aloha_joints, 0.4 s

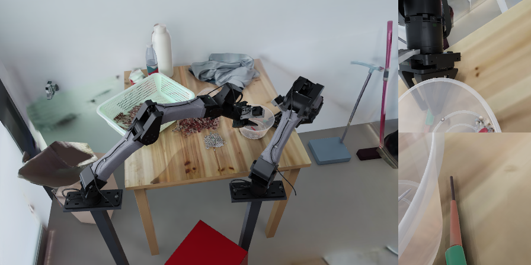R joints -41 132 85 -58 -56 -97, 366 -437 16, 43 73 -52, 78 -59 -19, 31. L joints -64 147 134 -19 17 44, 258 -333 135, 9 -84 -53, -85 21 -47, 34. Camera -654 -44 1064, 68 -4 -73, -6 -100 0
[-1.116, 2.563, 2.331, -0.335, 0.295, 0.772, 0.37, -0.710, 2.312, 1.478, -1.021, -0.976, -1.694, 0.33]

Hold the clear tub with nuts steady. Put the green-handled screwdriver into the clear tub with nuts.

[-1.128, 2.662, 2.389, -0.376, 0.284, 0.762, 0.37, -0.710, 2.312, 1.478, -1.021, -0.976, -1.694, 0.33]
